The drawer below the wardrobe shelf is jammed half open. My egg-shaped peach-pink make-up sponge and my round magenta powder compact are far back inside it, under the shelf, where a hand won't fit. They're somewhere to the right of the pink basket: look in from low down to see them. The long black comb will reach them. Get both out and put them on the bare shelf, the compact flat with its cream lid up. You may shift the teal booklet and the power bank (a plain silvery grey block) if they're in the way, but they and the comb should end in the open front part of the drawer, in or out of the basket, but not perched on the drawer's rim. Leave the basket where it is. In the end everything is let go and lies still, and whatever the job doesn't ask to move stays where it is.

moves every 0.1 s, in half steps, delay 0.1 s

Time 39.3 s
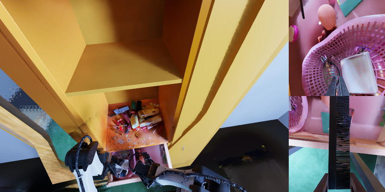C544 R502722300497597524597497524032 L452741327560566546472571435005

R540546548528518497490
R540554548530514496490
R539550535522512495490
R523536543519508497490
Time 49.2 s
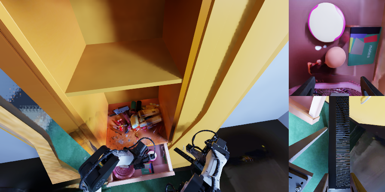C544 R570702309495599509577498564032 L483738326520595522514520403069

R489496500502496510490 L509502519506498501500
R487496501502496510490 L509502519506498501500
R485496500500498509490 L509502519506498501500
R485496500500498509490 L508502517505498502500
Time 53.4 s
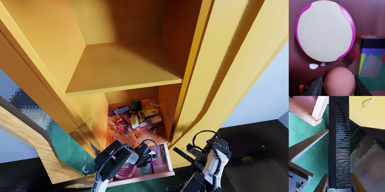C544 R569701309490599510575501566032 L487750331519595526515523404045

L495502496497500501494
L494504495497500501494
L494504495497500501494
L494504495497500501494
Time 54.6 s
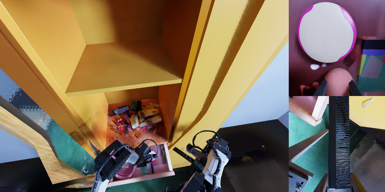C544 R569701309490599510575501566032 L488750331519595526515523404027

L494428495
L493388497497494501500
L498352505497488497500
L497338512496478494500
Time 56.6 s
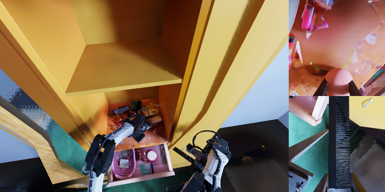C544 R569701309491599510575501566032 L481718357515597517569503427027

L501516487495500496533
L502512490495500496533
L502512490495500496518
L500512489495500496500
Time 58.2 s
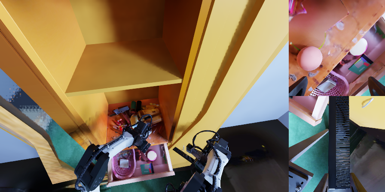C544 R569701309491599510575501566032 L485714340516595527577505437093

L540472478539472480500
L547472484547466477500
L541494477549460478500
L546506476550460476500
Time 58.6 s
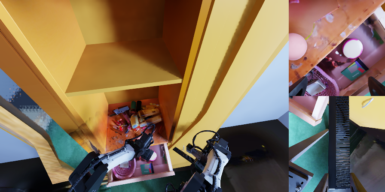C544 R569701309491599510575501566032 L492717331516590541583510446093

L543518502553456473500
L538530517554454472500
L525522527543464477500
L520528524539466480500
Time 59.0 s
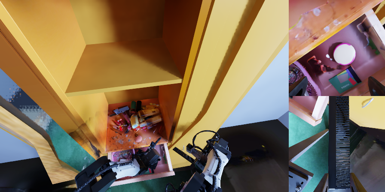C544 R569701309491599510575501566032 L498726328514579560591514461093

L520520524538468478500
L522522519538470480500
L513526515529478484500
L504516519523482488500
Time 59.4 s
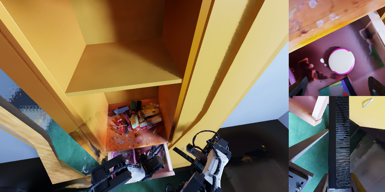C544 R569701309491599510575501566032 L502733329511570570595513472093

L500510524520484489500
L502506521517488490500
L503504519514490493500
L503500517512492492500
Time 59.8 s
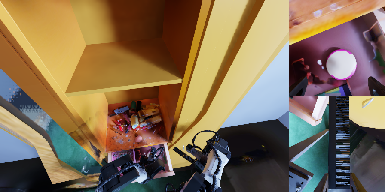C544 R569701309490599510575501566032 L502737331509567574597512477093

L505498518512494492500
L507498518512494492500
L507500518511494494500
L506494516511494494500
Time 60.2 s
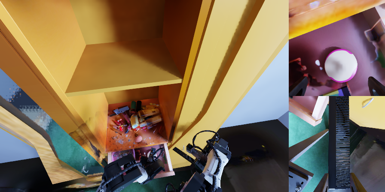C544 R569701309490599510575501566032 L502740331509566575597511478093

L508488517511494494500
L508482517511494494500
L506480516511494494500
L504482515511494496500
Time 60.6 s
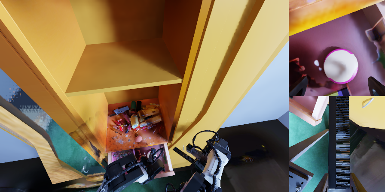C544 R569701309490599510575501566032 L502740332509565575597511479093

L503484512509494495500
L503484512509494495500
L503484512509496495500
L503484512508496497500
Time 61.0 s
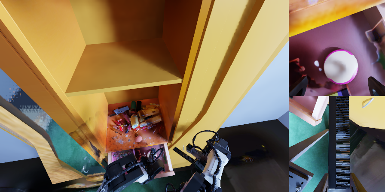C544 R569701309490599510575501566032 L502740332509565575597511479093

L503484512508496497500
L503484512508496497500
L503484512508496497500
L503484512508496497500
L503486512508496497500
L503486512508496497500
L504486511508496497500
L504486511508496497500
L502488510508496497500
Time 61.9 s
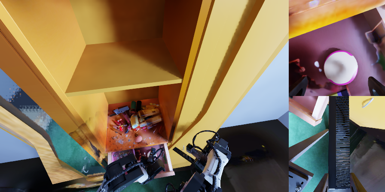C544 R569701309490599510575501566032 L502740332509564576597511480093

L502488510506496496500
L503488508506498496500
L503490508505498498500
L503490508505498498500
L503490508505498498500
L503490508505498498500
L503490508505498498500
L503490508505498498500
L503490508505498498500
L501490507505498498500
L502492505
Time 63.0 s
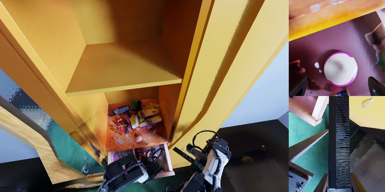C544 R569701309490599510575501566032 L502739333509563577598510481093

L500494504
L501496503
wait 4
L502514514
L503530523500498500500
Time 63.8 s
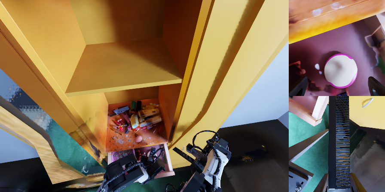C544 R569701309490599510575501566032 L503739334509562578598509481093

L504532521
L499536517
L501530513497504501500
L506528511
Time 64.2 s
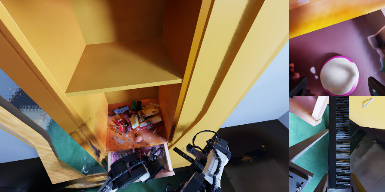C544 R569701309490599510575501566032 L504744336508562578598510483093

L504526511497506501500
L505524509496506498500
L506524507496506498500
L504524506496506498500
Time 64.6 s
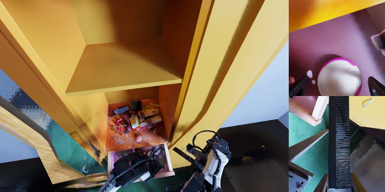C544 R569701309490599510575501566032 L503747338507561579598510483093

L505520502496506500500
L506516501494506499500
L507510499494506499500
L505510494496504498495
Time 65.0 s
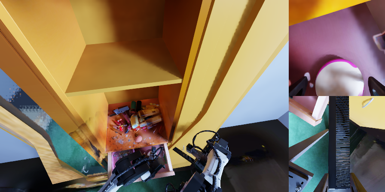C544 R569701309490599510575501566032 L504748339508561579598510483093

L504510486497504501495
L504510486497504501490
L500510489497502501490
L500510491497502501490
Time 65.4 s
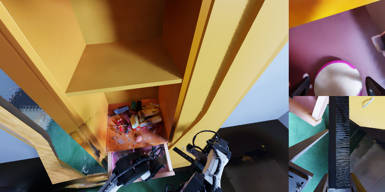C544 R569701309490599510575501566032 L504748339508561579598510483080

L500510491497502501490
L500510491497502501490
L500510491497502501490
L500510491497502501490
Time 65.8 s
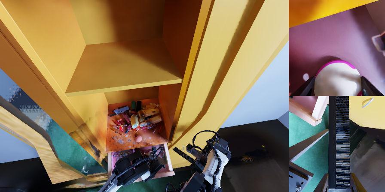C544 R569701309490599510575501566032 L504748339508561579598510483068

L500510491497502501490
L498510490496502500495
L498510490496502500495
L497510492496502500495
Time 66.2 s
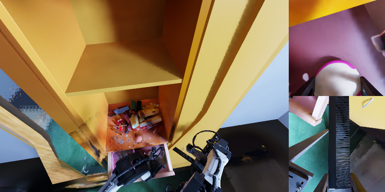C544 R569701309490599510575501566032 L504748339508560579598510483067

L497510492496502500505
L497510492
L497510492
L497510492
L499482482
L500454470
L500438465
R485510509503488499490 L489410471
R468518518505476498490 L481390485499498497500
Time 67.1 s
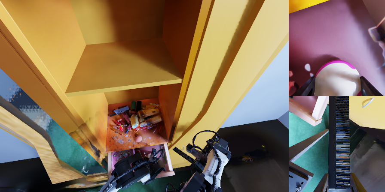C544 R569702309490599509575501566032 L504745334509563577597510480067

R463522523508470497490 L470396489
R467520536514466493490 L454408490496496500500
R473518541518468493490 L438420492492498503500
R472520544519464491490 L423422492491498505500
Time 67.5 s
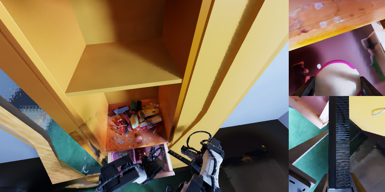C544 R562706309488599508565502576032 L501731331511563577598508480067

R482512540518472493490 L437436498494498504500
R481512542518472493490 L439436499494500504500
R480514544518470493490 L437436494494502504500
R471518546520464494490 L423428492493502506500
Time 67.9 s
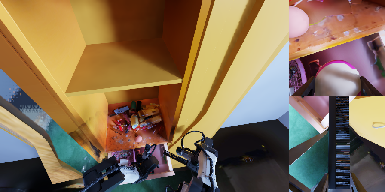C544 R557709312488599511554497584032 L492723331510565575598506482067

R478514540518472495490 L441436495496502505500
R477514542520472494490 L439440499494504504500
R473516547520468494490 L429450497490504507500
R465518548520464494490 L416446498490504509500
